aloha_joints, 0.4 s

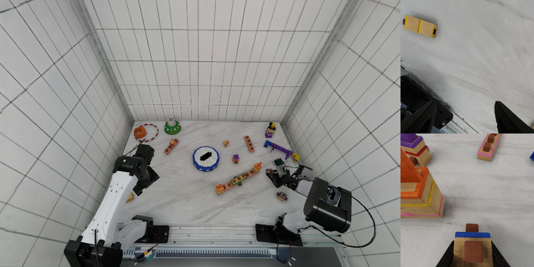R joints -24 85 25 5 -43 -44, 301 -344 39, 69 39 -61, 47 -88 -2, 31. L joints -9 60 62 -83 -8 -54, 169 301 189, 17 11 -98, 72 -69 4, 62. Camera -129 61 893, 65 0 -76, 0 -100 0
[-0.150, 1.052, 1.086, -1.455, -0.132, -0.951, 0.67, -0.419, 1.490, 0.428, 0.086, -0.752, -0.763, 0.34]

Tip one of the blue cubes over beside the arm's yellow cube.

[-0.150, 1.052, 1.086, -1.455, -0.132, -0.951, 0.68, -0.424, 1.583, 0.382, 0.332, -0.842, -0.707, 0.00]
